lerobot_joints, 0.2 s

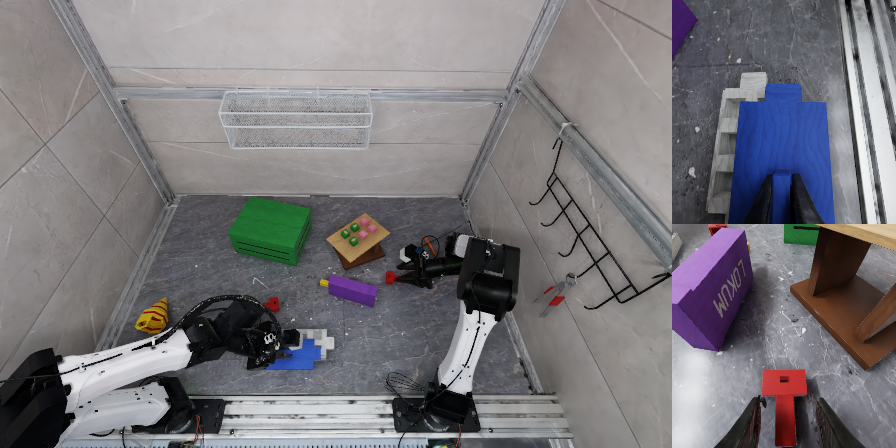R joints -16 122 76 -54 -57 -104, 374 -269 43, 15 83 -53, 99 -16 3, 37. L joints -49 63 27 -20 22 36, 127 59 72, 5 -66 -75, -100 0 -7, 12. Camera -138 -54 877, 65 -1 -76, -1 -100 1
{"right_j1.pos": -16.1, "right_j2.pos": 122.3, "right_j3.pos": 75.9, "right_j4.pos": -53.9, "right_j5.pos": -57.0, "right_j6.pos": -103.9, "right_grip.pos": 40, "left_j1.pos": -48.7, "left_j2.pos": 63.5, "left_j3.pos": 27.1, "left_j4.pos": -19.6, "left_j5.pos": 22.5, "left_j6.pos": 35.8, "left_grip.pos": 13}

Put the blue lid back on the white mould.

{"right_j1.pos": -16.8, "right_j2.pos": 122.7, "right_j3.pos": 75.8, "right_j4.pos": -55.5, "right_j5.pos": -59.1, "right_j6.pos": -104.4, "right_grip.pos": 39, "left_j1.pos": -48.4, "left_j2.pos": 64.4, "left_j3.pos": 25.6, "left_j4.pos": -15.3, "left_j5.pos": 22.6, "left_j6.pos": 35.6, "left_grip.pos": 0}
